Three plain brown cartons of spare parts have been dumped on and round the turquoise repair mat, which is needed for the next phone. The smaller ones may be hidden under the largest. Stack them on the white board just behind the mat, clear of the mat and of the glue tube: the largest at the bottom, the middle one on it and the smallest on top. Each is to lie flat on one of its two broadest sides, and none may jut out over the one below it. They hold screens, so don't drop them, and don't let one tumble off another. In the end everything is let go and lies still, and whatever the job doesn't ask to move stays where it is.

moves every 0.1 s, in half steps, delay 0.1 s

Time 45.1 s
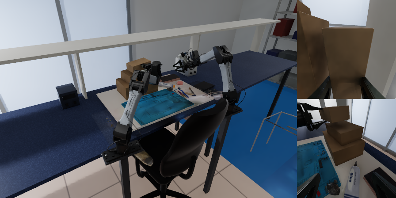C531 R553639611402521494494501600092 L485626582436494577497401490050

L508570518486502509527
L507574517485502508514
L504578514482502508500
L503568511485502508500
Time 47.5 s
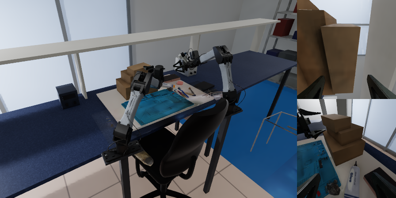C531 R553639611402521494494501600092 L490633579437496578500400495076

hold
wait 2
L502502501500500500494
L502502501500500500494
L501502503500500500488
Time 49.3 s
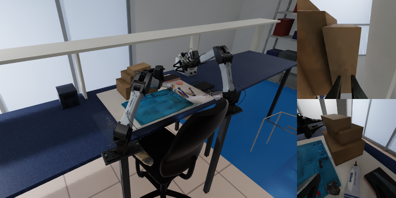C531 R553639611402521494494501600092 L490633579437496578501400496016

L499500502500500500492
L500502500500500500494
hold
L500504500
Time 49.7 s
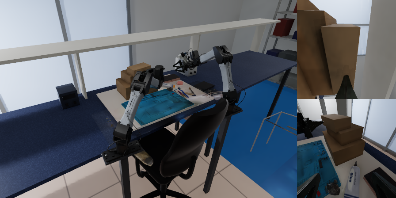C531 R553639611402521494494501600092 L490633579437496578500400495000

L500504500
L500504500
L492508511
L484512521
L481512526
L479520527
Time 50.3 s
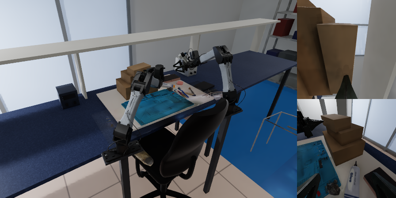C531 R553639611402521494494501600092 L491631580437495578500400494000

L470522531
L465518536
L466516538
L468516539
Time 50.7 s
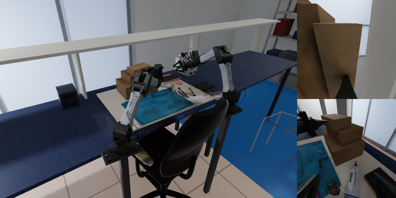C531 R553639611402521494494501600092 L488632584436496577500400494000

L464518542
L460518542
L460518537
L462520532
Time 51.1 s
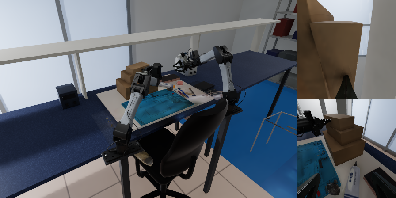C531 R553639611402521494494501600092 L486632588437496577500400495000

L468520526
L470520522
L481520510
L490520502
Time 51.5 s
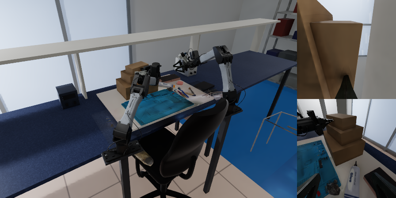C531 R553639611402521494494501600092 L485632590437495577501400495000

L498520487
L505522478
L509518471
L503492477
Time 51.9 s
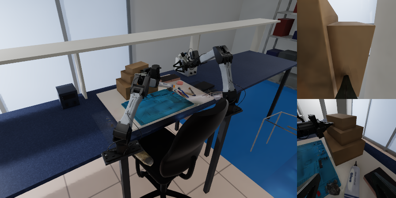C531 R553639611402521494494501600092 L484637589437497578501400497000

L509468475
L510460473506500497500
L508466472
L505470473
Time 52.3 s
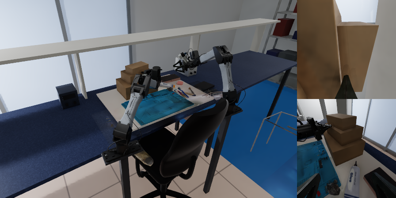C531 R553639611402521494494501600092 L486638587438497578501400497000

L503474472
L503472472
L502470476
L499470481
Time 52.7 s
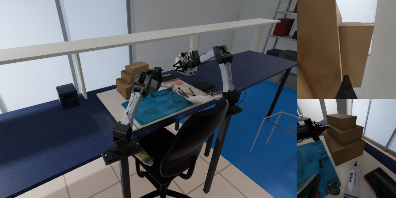C531 R553639611402521494494501600092 L488638585438497578501400497000

L496470486
L493472487
L493472487
L493472487
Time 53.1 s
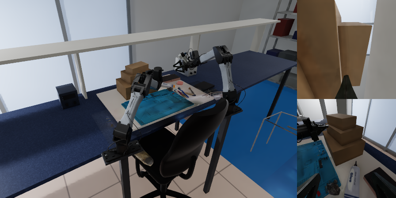C531 R553639611402521494494501600092 L488638584437497578501400497000

L496474491
L497482494
L499496497
L500506500
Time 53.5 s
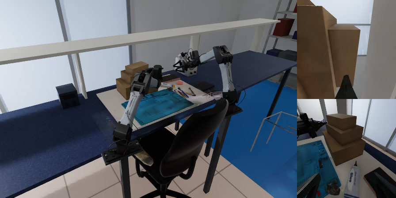C531 R553639611402521494494501600092 L488634583437496578500400495000

L500508500
L500508500
L500506500
hold
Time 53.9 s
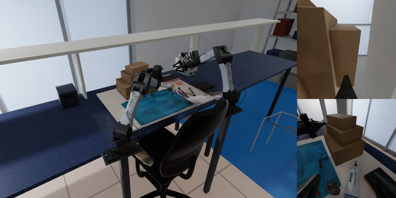C531 R553639611402521494494501600092 L488634583437496578501400496000

hold
R493502501498502499460 L495504488496510512500
R485504503498502499460 L490504476492518523500
R477506506498502499460 L486502472486526535500
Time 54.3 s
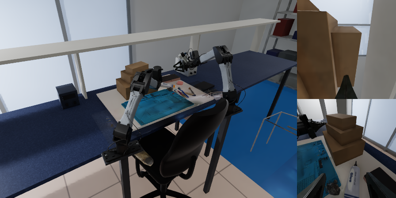C531 R553639612402521494494501600062 L487635580438495578502400495000

R468510508499502497460 L488492476484532543500
R458514511499500497460 L476488481483532545500
R454514514499502497479 L470492484484532548500
R454514518 L470494484484534548500
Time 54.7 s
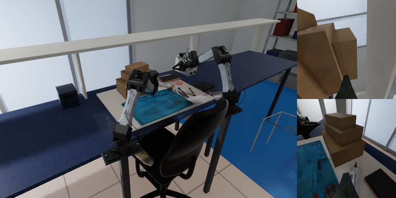C531 R549640612403522494494501600001 L484636573450490586518402500000

R451514519 L473498483484536548500
R450514521501504498500 L475496482486536547500
R451514519 L475494482486538547500
R451514519500504496500 L474498484486538547500
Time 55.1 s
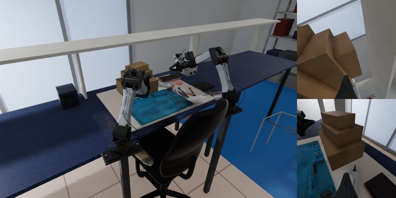C531 R543643614403523494495501600000 L477637568465489593538408503000

R450512521 L474498484489538546500
R450514521 L474498486489538546500
R451518519 L475502487489540546500
R452522518496504495500 L477502488489540546500
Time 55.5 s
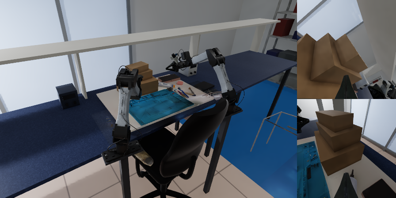C531 R535643617403524495495500600000 L469638564482490598557418503000

R453522516496504495500 L477504488489540546500
R451520515498504495500 L481508490488540548500
R451520515 L481510490489542546500
R450520514 L481512492489542546500
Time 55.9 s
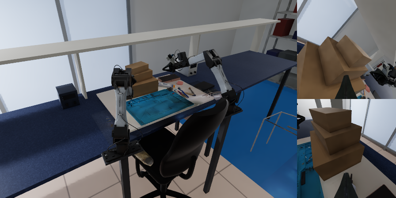C531 R528646619403525496496500600000 L462639562499495600572431498000

R450520514 L482512495489542546500
R449520511496504495500 L485510499491542547500
R450520509496504495500 L485498503496542546500
R452518506498504495500 L484482514501542546500
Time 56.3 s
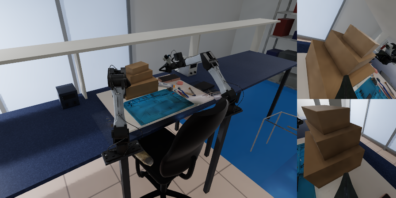C531 R521648620404526496496500600000 L456646560515509598583445492000

R452518504 L485476519502540547500
R455518503 L487482525502540547500
R458518502 L487488529502540547500
R462518500 L486496535502540547500
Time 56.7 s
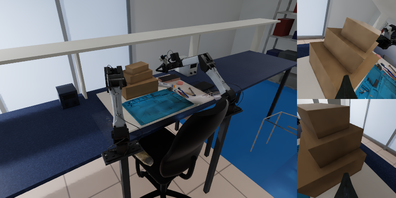C531 R514649620404528496496500600000 L452646562529520594590461480000

R464518499497504496500 L486514540501540546500
R467516498497504496500 L491530543500538543500
R470514497 L493532544500536538500
R476514498 L494524540503530533500
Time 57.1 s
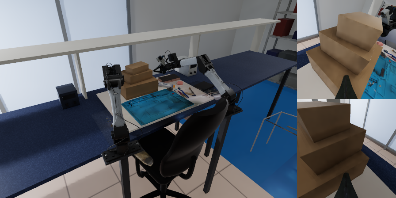C531 R510650620404528497497500600000 L450647567540531586591478465000

R479514500 L493518535506524528500
R484514500 L493516530505520521500
R486514501 L494520528502516517500
R487514500 L495522527501514514500
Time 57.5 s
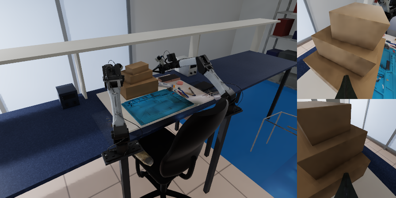C531 R508650619404529497497500600000 L450648572544537582589490456000

R485514499 L498524526501514512500
R485514499 L499524527499514511500
R485514499 L500524525500514509500
R488514498 L501520519502510505500
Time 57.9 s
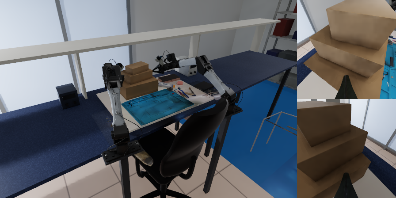C531 R507650619404529498497500600000 L449649574545541579588495453000

R489514499 L501518514501508503500
R491512500 L502518510500508500500
R491512500 L499518511500506500500
R491514500 L499520511499506497500
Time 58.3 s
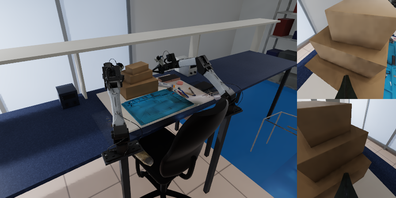C531 R506650619404529498498500600000 L449649575545542579587498451000

R492512498 L502520510499506497500
R496508500 L503520506
L503510504
hold
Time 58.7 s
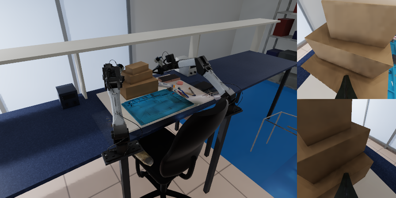C531 R505652619405530498498501600000 L450651576547542578586497449000

L500496500
L500498500
hold
hold
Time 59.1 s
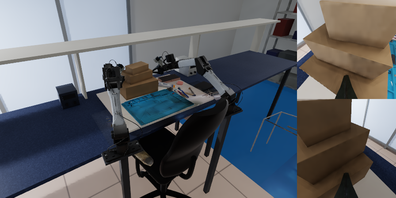C531 R505651619404529498498501600000 L450651576548541577586497448000

R487500491 L511500508
R474500481 L522500518
R466500475 L526500523
R463502471 L532502526
R469502472498498499500 L532504521
R476500476498496499500 L526504516496496498500
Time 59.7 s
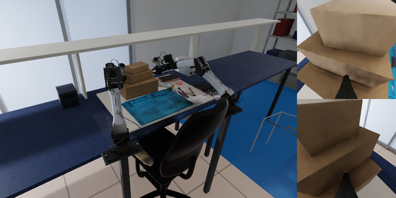C531 R500651615405530497497501600000 L453650579549540577585498447000

R476496460499488502500 L538500509497502496500
R467494435498478504500 L557496503500510496500
R464490422497474505500 L565490501501514494500
R459484410498470508500 L575486499503518495500
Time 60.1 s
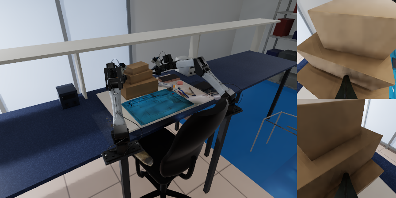C531 R499651615405530497498502600000 L454650580549540577585498447000

R461468407500472509500 L575472495506522494500
R461454402500476509500 L575458490508524493500
R464456397500480509500 L575460488508530493500
R468458390498484508500 L576462486508534493500
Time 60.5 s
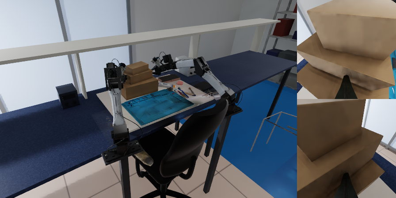C531 R499651614405530498498501600000 L454650580549541577585498447000

R472456383498486508500 L574462485510538494500
R473456377496486507500 L573462487513540493500
R474456370496482507500 L570462488513540493500
R473456368496480507500 L567462488513540493500
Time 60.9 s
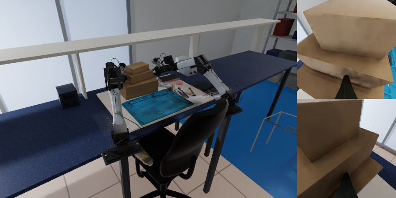C531 R500651613405529507508500600000 L455650578554542573581497442000

R471460367496474507500 L567466488511534492500
R470464366496470507500 L566470490511530492500
R468484372494466506500 L564490491506524492500
R469504379494466503500 L558508493504520493500
